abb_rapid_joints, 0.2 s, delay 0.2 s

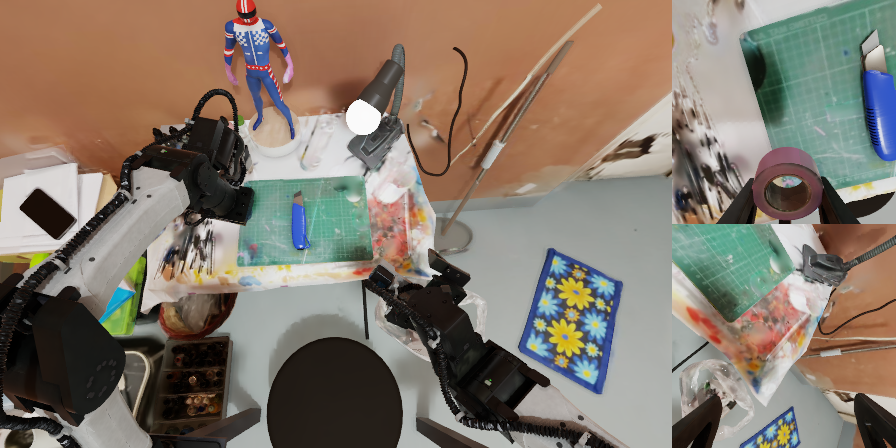R joints 42 79 40 -2 28 -33, 324 -122 129, 80 10 -59, 55 -50 67, 93. L joints -10 120 100 -57 0 -1, 450 228 93, 23 -4 -97, -17 -99 0, 42. Camera 156 14 712, 41 2 -91, 5 -100 0
T_ROB_R: MoveAbsJ [42.2,79.4,40.1,-2.2,27.8,-33.2], vmax, fine, tool0;
T_ROB_R: g_MoveTo 93.4;
T_ROB_L: MoveAbsJ [-10.4,119.8,99.8,-56.7,-0.1,-0.6], vmax, fine, tool0;
T_ROB_L: g_MoveTo 41.6;

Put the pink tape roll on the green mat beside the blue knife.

T_ROB_R: g_MoveTo 94.0;
T_ROB_L: MoveAbsJ [-13.8,129.2,107.4,-58.2,-0.3,-0.1], vmax, fine, tool0;
T_ROB_L: g_MoveTo 31.0;
